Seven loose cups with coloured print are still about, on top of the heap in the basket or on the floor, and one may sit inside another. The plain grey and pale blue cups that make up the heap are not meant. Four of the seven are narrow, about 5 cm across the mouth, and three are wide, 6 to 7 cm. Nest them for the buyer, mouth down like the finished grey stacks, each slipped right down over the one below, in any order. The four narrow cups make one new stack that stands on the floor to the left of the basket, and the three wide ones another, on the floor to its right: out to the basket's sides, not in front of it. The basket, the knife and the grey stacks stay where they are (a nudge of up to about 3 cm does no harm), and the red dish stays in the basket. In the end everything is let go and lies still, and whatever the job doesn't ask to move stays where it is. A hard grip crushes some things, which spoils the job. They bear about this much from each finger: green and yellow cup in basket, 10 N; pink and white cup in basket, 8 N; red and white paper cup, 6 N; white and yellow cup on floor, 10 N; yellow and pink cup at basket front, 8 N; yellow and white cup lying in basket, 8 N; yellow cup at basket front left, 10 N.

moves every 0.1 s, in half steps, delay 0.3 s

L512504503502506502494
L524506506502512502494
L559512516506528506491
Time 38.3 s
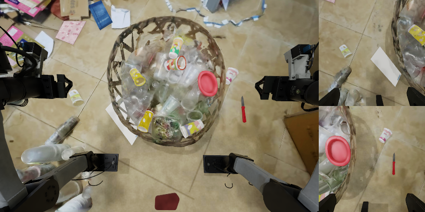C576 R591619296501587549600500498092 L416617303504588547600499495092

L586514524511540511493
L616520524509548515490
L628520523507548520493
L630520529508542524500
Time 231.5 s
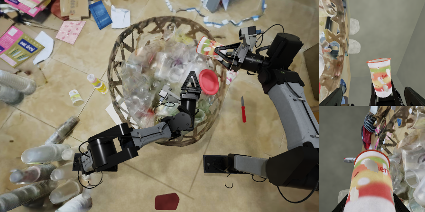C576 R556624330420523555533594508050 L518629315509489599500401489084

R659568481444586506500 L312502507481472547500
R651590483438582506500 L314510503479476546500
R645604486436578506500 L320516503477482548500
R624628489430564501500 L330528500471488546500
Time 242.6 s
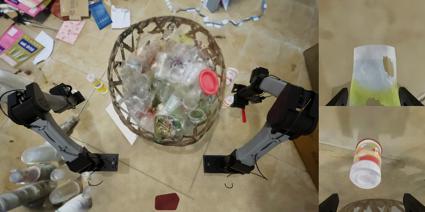C576 R603712313486599504480501402085 L364736328476588540584499553070

R513472509508500497500
R513472511510500497500
R513472511510500497500
R513472509508500497500
R513472509508500497500
R513472511510500497500 L500500498500500500494
R513472511510500497500 L500500498500500500494
R513472509508500497500
R513472509508500497500
R513472511510500497500
R513472511510500497500
R513472509508500497500 L502502498500500500495
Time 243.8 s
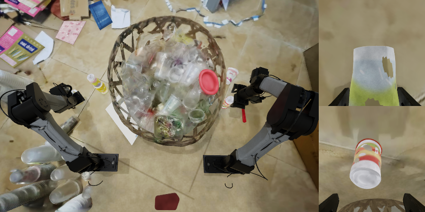C576 R603712313486599504480501402085 L364736328476588540584499553065

R513472509508500497500 L502502498500500500495
R513472511510500497500 L502502496
R513472511510500497500 L504502496
R513472509508500497500 L504502496
R513472509508500497500 L504502496
R513472511510500497500 L504502496498500498495
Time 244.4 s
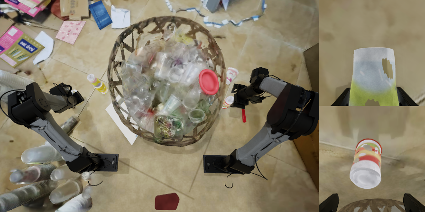C576 R603712313486599504480501402085 L364736328476588541585499553060

R513472511510500497500 L502502496498500498495
R513472509508500497500 L502502496
R513472509508500497500 L504502496
R513472511510500497500 L502502496
R513472511510500497500 L502502496
R513472509508500497500 L502502496
R513472509508500497500 L502502496
R513472511510500497500 L502502496
R513472511510500497500 L502502496
R513472509508500497500 L502502496
R513472509508500497500
R513472511510500497500
R513472511510500497500
R513472509508500497500
R513472509508500497500
R513472511510500497500
R513472511510500497500
R513472511508500497500
R513472509508500497500
R513472511510500497500
R513472511510500497500
R513472509508500497500
R513472509508500497500
R513472511510500497500
R513472511510500497500
R513472509508500497500
R513472509508500497500
R513472511510500497500
R513472511510500497500
R513472509508500497500 L502492500
R513472509508500497500 L502484498
R513472511510500497500 L504454496
R513472511510500497500 L504424494
R513472509508500497500 L496382504508500505500
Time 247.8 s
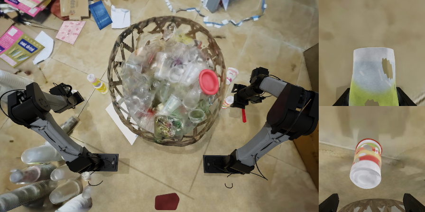C576 R603712313486599504480501402085 L365736327476589540584499553058

R513472509508500497500 L485348521515500509500
R513472511510500497500 L484362527517500511500
R513472511510500497500 L486394525515500511500
R513472509508500497500 L491440515511500507500
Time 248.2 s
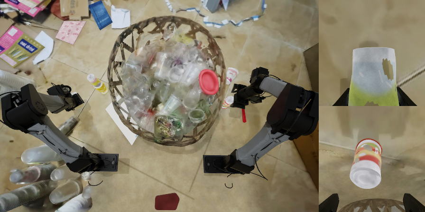C576 R603712313486599504480501402085 L368725322480592534584499554058

R513472509508500497500 L493468511506500504500
R513472511510500497500 L491474513508500505500
R513472511510500497500 L489472517508500505500
R513472509508500497500 L489470519508500505500
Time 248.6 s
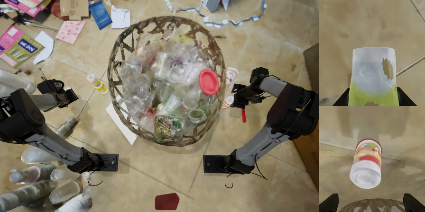C576 R603712313486599504480501402085 L367716323478590537584499554058

R513472509508500497500 L489470519510500505500
R513472511510500497500 L487470521511500507500
R513472511510500497500 L487470521511500507500
R513472509508500497500 L487468521511500507500
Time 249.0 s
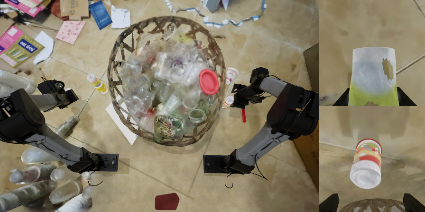C576 R603712313486599504480501402085 L367716323479591536584499554058

R513472509508500497500 L487468521511500507500
R513472511510500497500 L487470521511500507500
R513472511510500497500 L487470521511500507500
R513472509508500497500 L487468521511500507500
R513472509508500497500 L487468521511500507500
R513472511510500497500 L487468521511500507500
R513472511510500497500 L487468521511500507500
R513472509508500497500 L487468521511500507500
R513472509508500497500 L489472519510500505500
R513472511510500497500 L493482513506500504500
R513472511510500497500 L496492506
R513472509508500497500 L498496504
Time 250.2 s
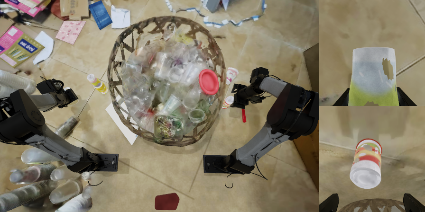C576 R603712313486599504480501402085 L366713324477589539584499553058

R513472509508500497500 L496496504
R513472511510500497500 L496496504
R513472511510500497500 L498496504
R513472509508500497500 L498496504
R513466509508500497500 L502482504502506502500
R513460511510500497500 L508470503504510504500
R513434513510498497500 L528436500509526507500
R513412515512496499500 L546412497511538509500
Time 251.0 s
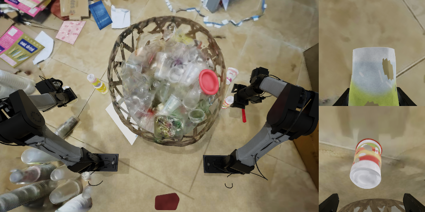C576 R603712313486599503480501402085 L366712325476589540585499553058

R506374522520486505495 L574388493515556509500
R498346524529476512495 L592376492519568509500
R478326524539462519495 L609378482520578505500
R461320523550450525500 L619384478520582503500
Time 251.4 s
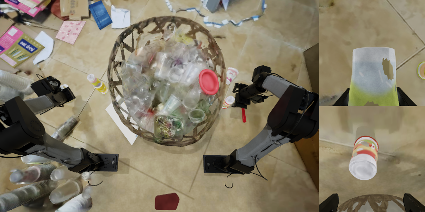C576 R602704312485599501482499402083 L371699323477585547591501542058

R437324518556442528500 L626390473522582492500
R423330517562436528500 L635392475523582482500
R401340517564434526500 L639392480524578472500
R387346516564434522500 L638382490528574466500
